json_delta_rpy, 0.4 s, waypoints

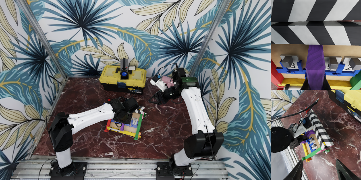R 305 -173 293, 16 69 -70, 73 -57 -39, 56. L 259 -7 127, 27 -4 -96, -24 -97 -3, 16. Camera -109 -63 898, 62 -1 -79, 0 -100 2

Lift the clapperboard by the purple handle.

{"right": {"position": {"x": 12.6, "y": 28.0, "z": 29.1}, "rotation": {"roll": 8.2, "pitch": -16.0, "yaw": 13.7}, "grip": 0.62}, "left": {"position": {"x": 27.5, "y": -6.0, "z": 32.1}, "rotation": {"roll": -4.2, "pitch": -22.9, "yaw": -2.4}, "grip": 0.00}}
